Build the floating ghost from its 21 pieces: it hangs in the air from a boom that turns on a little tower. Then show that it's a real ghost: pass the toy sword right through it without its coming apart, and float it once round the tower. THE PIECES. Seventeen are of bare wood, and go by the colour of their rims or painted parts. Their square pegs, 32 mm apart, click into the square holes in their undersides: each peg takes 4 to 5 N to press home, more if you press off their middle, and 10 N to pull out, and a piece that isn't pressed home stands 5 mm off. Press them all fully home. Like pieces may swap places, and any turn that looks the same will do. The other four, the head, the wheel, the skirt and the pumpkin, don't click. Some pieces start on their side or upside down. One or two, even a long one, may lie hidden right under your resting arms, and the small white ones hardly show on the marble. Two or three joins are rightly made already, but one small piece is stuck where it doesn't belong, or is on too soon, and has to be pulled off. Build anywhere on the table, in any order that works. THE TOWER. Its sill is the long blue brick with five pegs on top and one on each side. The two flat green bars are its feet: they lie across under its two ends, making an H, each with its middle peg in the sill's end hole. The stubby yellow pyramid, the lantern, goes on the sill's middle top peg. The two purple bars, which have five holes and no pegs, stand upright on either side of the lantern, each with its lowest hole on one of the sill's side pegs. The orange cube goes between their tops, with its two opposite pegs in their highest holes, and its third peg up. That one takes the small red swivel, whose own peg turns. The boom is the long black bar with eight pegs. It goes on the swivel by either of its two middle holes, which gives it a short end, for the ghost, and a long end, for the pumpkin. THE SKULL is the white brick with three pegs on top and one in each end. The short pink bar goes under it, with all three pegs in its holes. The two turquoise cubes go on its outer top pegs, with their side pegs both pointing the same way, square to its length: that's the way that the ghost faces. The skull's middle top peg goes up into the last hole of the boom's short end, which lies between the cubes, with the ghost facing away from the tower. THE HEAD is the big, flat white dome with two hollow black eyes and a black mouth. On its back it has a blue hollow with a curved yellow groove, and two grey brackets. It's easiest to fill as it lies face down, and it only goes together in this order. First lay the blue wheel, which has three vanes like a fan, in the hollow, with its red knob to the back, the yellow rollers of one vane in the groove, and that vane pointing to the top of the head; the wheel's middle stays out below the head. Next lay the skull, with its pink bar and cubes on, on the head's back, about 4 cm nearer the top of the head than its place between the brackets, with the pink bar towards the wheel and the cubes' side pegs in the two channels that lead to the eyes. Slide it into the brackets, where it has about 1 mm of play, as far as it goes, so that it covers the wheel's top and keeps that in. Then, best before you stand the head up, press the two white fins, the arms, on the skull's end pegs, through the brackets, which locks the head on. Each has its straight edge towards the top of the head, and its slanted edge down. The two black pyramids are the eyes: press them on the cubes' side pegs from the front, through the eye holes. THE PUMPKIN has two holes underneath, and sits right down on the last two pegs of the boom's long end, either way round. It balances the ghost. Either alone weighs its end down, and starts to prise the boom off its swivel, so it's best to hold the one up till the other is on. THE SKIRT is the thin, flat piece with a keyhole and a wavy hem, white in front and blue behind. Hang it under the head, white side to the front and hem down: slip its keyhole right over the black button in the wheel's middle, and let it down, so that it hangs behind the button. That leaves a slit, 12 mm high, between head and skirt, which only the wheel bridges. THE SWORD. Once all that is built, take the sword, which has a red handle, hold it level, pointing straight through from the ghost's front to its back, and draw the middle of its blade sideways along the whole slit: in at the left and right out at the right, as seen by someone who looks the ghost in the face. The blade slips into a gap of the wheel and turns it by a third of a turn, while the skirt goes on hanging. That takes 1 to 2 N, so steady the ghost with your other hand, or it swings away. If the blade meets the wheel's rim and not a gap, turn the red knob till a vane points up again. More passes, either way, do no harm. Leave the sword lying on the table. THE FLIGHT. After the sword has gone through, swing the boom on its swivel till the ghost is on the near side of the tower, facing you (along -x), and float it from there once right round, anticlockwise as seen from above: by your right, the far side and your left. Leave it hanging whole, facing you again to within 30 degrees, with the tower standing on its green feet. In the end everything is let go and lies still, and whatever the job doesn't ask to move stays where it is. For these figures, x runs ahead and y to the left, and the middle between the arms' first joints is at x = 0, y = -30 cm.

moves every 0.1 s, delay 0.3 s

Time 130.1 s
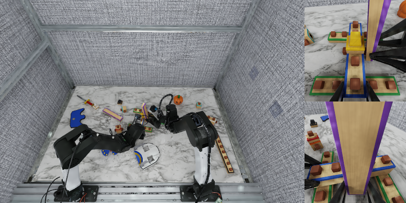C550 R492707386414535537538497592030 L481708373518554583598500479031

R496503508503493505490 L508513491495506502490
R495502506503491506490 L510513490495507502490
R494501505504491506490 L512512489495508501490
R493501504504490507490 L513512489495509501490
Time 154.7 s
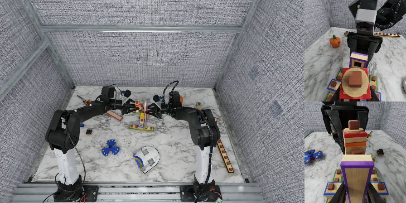C550 R491688387403521509510500600030 L481679388595529512514496401031

L502496500
L501497499
L502497499
L502497499
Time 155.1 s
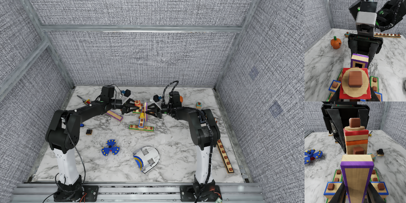C550 R491688387403521509509500600030 L481678388595528513514498401031

L501497499
L501497499
L501497499
R500503500 L504498498
R499506499498500499490 L507498498501503499490
R498509498497500499490 L509499497501503499490
R499512497496501498490 L510500497501504499490
R499513497495501497490 L509498498501503499490
R499515497495502497490 L507497499502503499490
R499515497495502497490 L506498500502502499490
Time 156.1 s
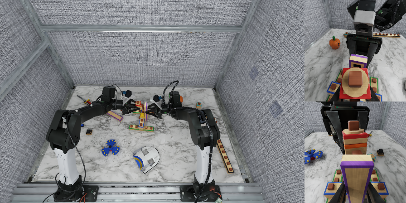C550 R491688387403521509509500600030 L482679388595528511512498401031

R499515497495502497490 L505500500
R499515497495502497490 L505502500
R499515497495502497490 L504504500
R499515497495502497490 L504506500
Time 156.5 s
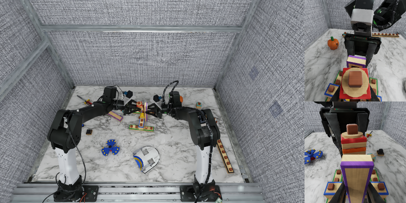C550 R491688387403521509509500600030 L484679387596528510511498401031

R499515497495502497490 L504508500
R499514497495502497490 L504509500
R499514497495502497490 L504511500
R499514497495502497490 L504513500
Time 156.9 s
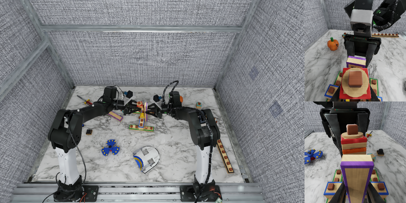C550 R491688387403521509509500600030 L484679387596527510510499401031

R499514497495502497490 L504515500
R499514497495502497490 L504515499
R499514497495501497490 L504514497
R499514497495502497490 L503514496498499503490
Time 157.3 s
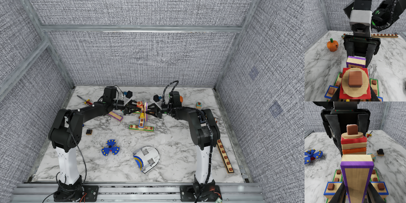C550 R491688387403521509509500600030 L484679387596525509509500400031

R499514497495502497490 L503513494498499503490
R499514497495502497490 L503512492498499503490
R499514497495502497490 L503512491498499503490
R499514497495502497490 L503511489498499503490
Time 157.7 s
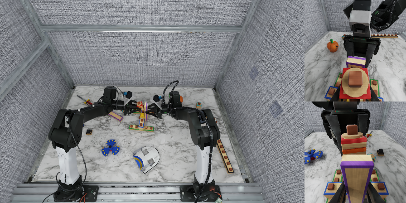C550 R491688387403521509509500600030 L484680387597525509509500400031

R499514497495502497490 L503511488498500504490
R499514497495502497490 L503510486498500504490
R499514498494502497490 L503509485497500504490
R499514498494502497490 L504508485497502505490
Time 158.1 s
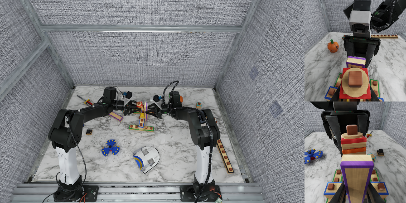C550 R491688387403521509509499600030 L484680387597524509509501400031

R499514498494502497490 L505507486497504506490
R498514498494502497490 L506506487497507507490
R498514498494502497490 L507505488498509508490
R497514497494502497490 L508503489498512508490
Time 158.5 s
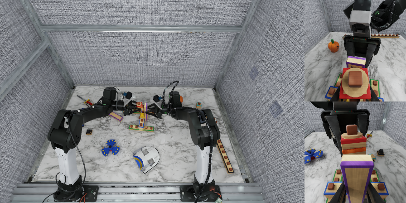C550 R491688387403521509508499600030 L484680387596524510510502401031

R497514497494502497490 L509503490498513508490
R496514497494502497490 L510501490499514507490
R496514496495501497490 L510500490500513507490
R495514496495501497490 L510499491501513507490
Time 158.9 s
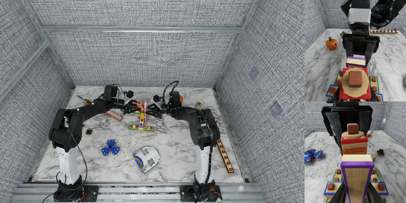C550 R491688387403521509509499600030 L484679387595531505505501400031

R494513495495501497490 L510498491502513506490
R495513495495501497490 L509499491502511504490
R495514495495501497490 L508499490502508502490
R494514495495501497490 L507500489501506501490
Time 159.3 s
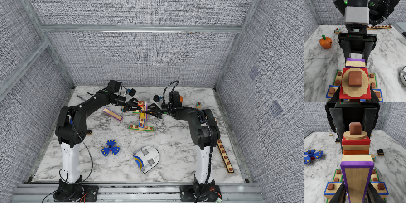C550 R491688387403521509509500600030 L485679388593538496495500400031

R495513495495501497490 L507500490501505501490
R495514495495501497490 L508500490500504501490
R495514495495501497490 L508499490500504500490
R495514495495501497490 L508500490500504500490
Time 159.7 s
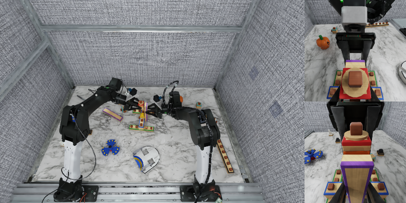C550 R491688387403521509509500600030 L485679388591540492491501400031

R495514495495501497490 L508500490500504500490
R495514495495501497490 L508500490500504500490
R495514495495501497490 L508500490500504500490
R498507498498500499490 L506500494499502502490
R501500500500500500490 L505500498499501503490
R497500498 L508498495499502502490
R494500496500499500490 L512497492500503500490
R491500495501498500490 L515495490500504498490
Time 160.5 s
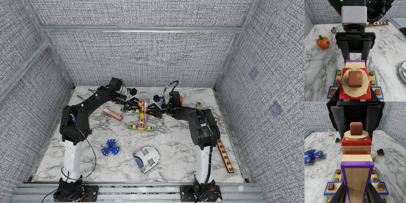C550 R491688387403521509509499600030 L485679388591541492491501400031

R488499493501497500490 L518494488500506497490
R486499492501496500490 L521492486500507496490
R483498490501496501490 L524491483501508496490
R481498489501495501490 L525490482501508495490
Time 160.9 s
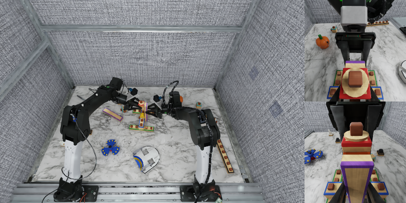C550 R491688387403521509509500600030 L485679388591542492491501400031

R480498489502495501490 L526490481501508494490
R480498489502495501490 L525490482501507493490
R481498489502495501490 L524491482501507492490
R481498489502495500490 L524491483501509492490
R481498489502495500490 L524491484500511493490
R481498489501495500490 L525490484500512496490
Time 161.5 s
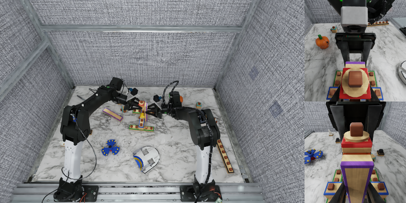C550 R491688387403521509509499600030 L486679388591541492491501400031

R481498489501495500490 L526489483500511497490
R481498489502495500490 L525489482502510496490
R481498489502495500490 L525489482503508495490
R482498490502496500490 L522490484503506494490
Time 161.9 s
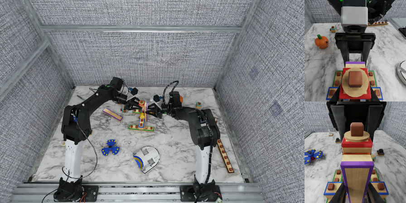C550 R491688387403521509509500600030 L486679388590542490489499401031

R484499491502496500490 L519492486502505495490
R488499493501497500490 L515494489502504496490
R491500495 L511495492501502497490
R494500496501498500490 L507497494501501498490
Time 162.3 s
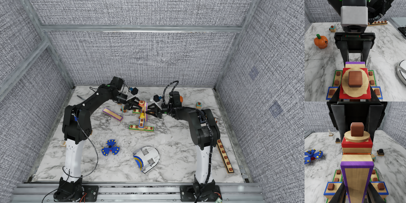C550 R491688387403521509509500600030 L486679388590542490489499401031

R496500497501499500490 L505498495501501499490
R498501498 L503499497501500500490
R498501498 L503499497
R499501499500500500490 L501500498
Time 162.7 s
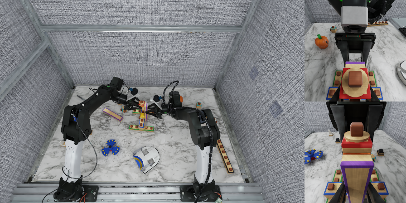C550 R491688387403521509509500600030 L486679388590542491490500400031

R501501500 L498501500501499501490
R503501501 L496502501500498502490
R504502502500501500490 L494503502500498502490
R504502502 L494503502500498502490
R504502502 L495503502500498502490
R504501501 L495503502500498502490
R504501501 L495503502500498502490
R503501501 L495503502500498502490
R503502501 L495503502500498502490
R503501501 L495503502500498502490
R503501501 L496503501
R502501500 L497503501
R502502500 L497503501
R503501501 L497503501
R503501501 L497503501
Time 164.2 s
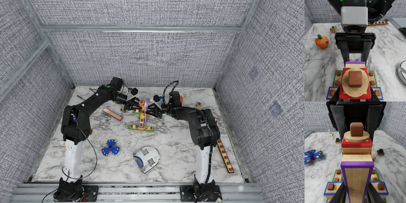C550 R491688387403521509509500600030 L486679388590542491490500400031

R503501501 L497503501
R502502500 L497503501
R503501501 L497503501
R503501501 L497502501
R503501501 L497502501
R502502500 L497502501
R502502500 L497503501
R502501500 L497502500
R502501500 L497502500
R502501500 L497503500
R502501500 L497502501
R502501500 L497502501
R502502500 L497503500
R502501500 L498502500
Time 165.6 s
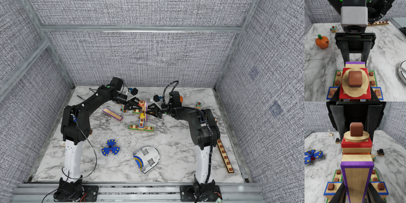C550 R491688387403521509509500600030 L486679388590542491490500400031

R502501500 L498502500
R502501500 L499501500500500501490
R502501500 L500501500
R502501500 L500501499500500500515
R501501500 L500500499500500500515
L500500499500500500513
L502492500
L502488499501502496500
L501487499501502495500
R500500500 L492483499501502495500
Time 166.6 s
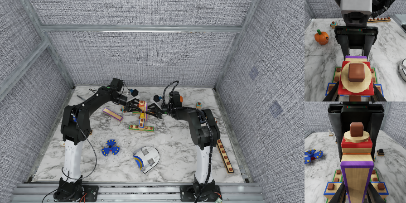C550 R491688387403521509509500600030 L485682388589545493492499400044

L482478499501502495500
L470478493502502499500
L464476487504503502500
L466480478507504508509
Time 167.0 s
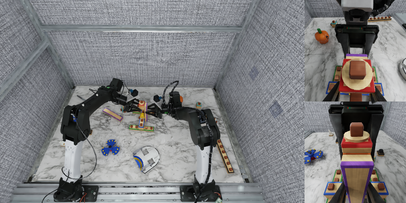C550 R491688387403521509509499600030 L483682388588546493493499400044

L469483470510504514509
L473490468511505518505
L475498471510505520500
L476505479510506521500
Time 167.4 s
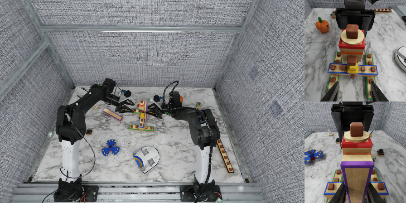C550 R491688387403521509509499600030 L471683386584554494494499400051

L477510481508506522500
R499500500 L479509485508506523500
L479507487509506523500
R498500500 L482505490509507523500
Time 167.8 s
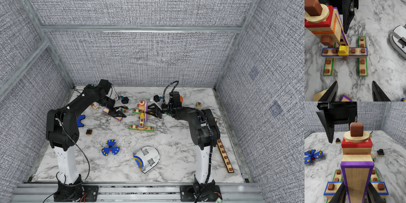C550 R491688387403521509509499600030 L462685378569573498490507401053

R498500500 L482505493509507523500
R497500500 L483506497509507523500
R497500500 L483507499508507523500
R497500500 L484506503508508523500
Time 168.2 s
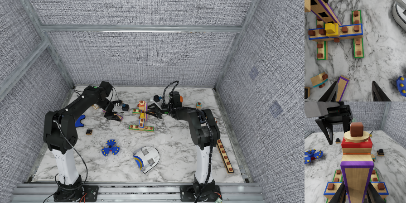C550 R491688387403521509509499600030 L455691376547588501482511402053

R497500500 L485506506508508523500
R497500500 L486507509507508523500
R498500501 L488510512506508524500
L490513517505508524500
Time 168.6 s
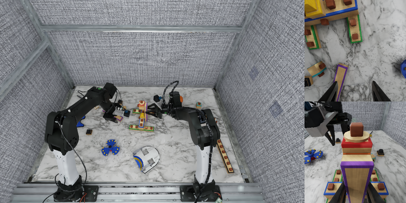C550 R491688387403521509509499600030 L449696376522597506473512405053

L491514520505508524500
L492513523505508524500
L494509524505508522500
L497505520504506516500
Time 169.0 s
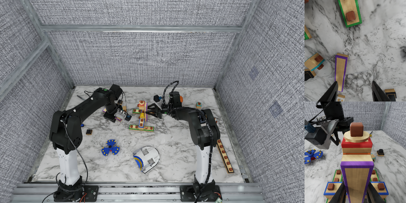C550 R491688387403521509509500600030 L444700379497599512462510408053

L499503517502505513500
L500502514501504510500
L502502514501504508500
L503504510500504507500
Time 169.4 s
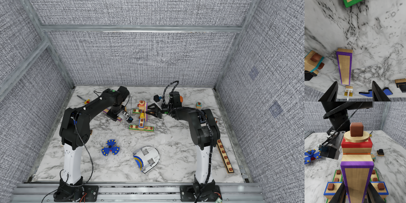C550 R491688387403521509509500600030 L442704385477596518455506411053

L504504509499504506500
L505502507499503504500
L506502507499503503500
L506502506499502503500
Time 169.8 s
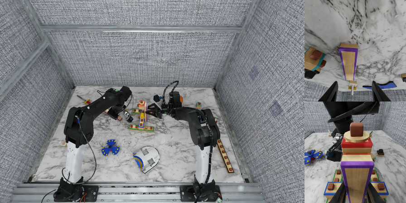C550 R491688387403521509509500600030 L440705389468593521452504413053

L507503506498502503500
L507503503498502502500
L506503500497502501500
L505502498497502500500
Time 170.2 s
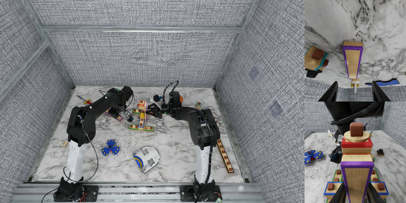C550 R491688387403521509509500600030 L440705392465591523450503413053

L505501499
L506502499
L506502499
L506502499
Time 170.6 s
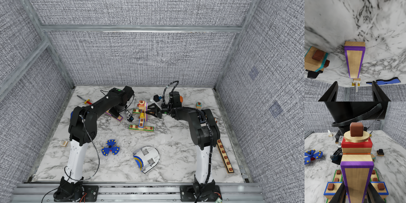C550 R491688387403521509509500600030 L440705392463590523450501414053

L506502499
L506502499
L506502499
L506501499
L506502499
L505502498
L504502498
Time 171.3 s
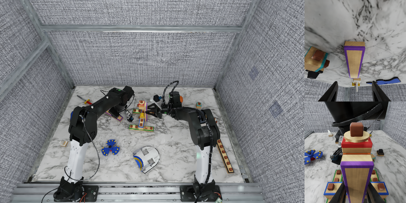C550 R491688387403521509509500600030 L441705393463590523449501414053

L504502499
L504502499
L504502499
L504502499
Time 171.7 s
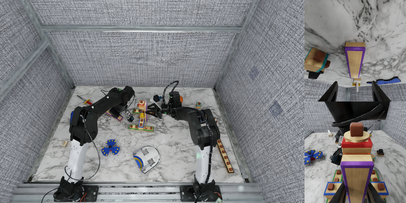C550 R491688387403521509509500600030 L441705392463590523449500414053

L504502499
L504502499
L504502499
L503501499
L502501499
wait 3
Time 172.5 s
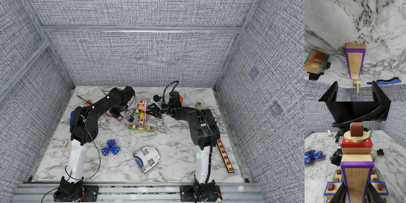C550 R491688387403521509509500600030 L442706392463590522449500414053

L498505501
L496510502
L493516504
L492521504
L489523504
L490518504
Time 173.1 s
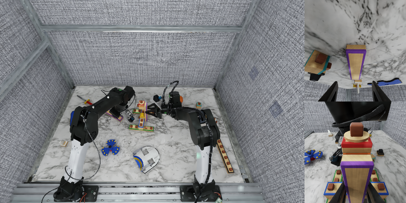C550 R491688387403521509509500600030 L442706393464591522448500415053

L491515504
L493513503
L493514502
L492515502
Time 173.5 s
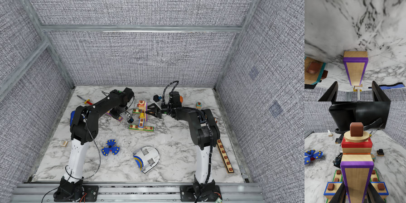C550 R491688387403521509509500600030 L440711394464591522447500415053

L491514502
L491514501
L492513501
L493511500
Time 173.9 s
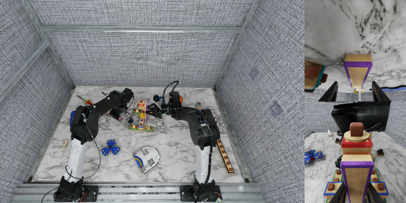C550 R491688387403521509509500600030 L440713395464591523447500415053

L494510500
L494508499
L494507498
L494507498
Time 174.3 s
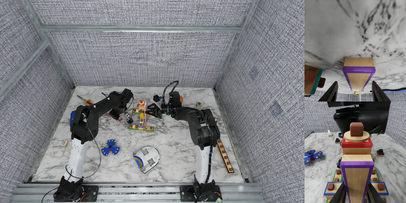C550 R491688387403521509509500600030 L439715395464591523447501415053

L494507498
L494507498
L494507498
L494507498
L494506498
L497503500
hold
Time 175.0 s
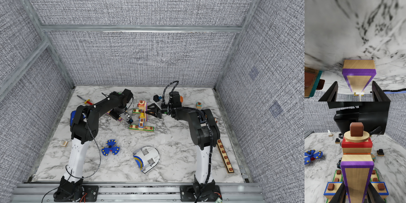C550 R491688387403521509509500600030 L439715395464591522447500415053

hold
L501500500501500500460
L500500500501500500460
L500500500500500500466
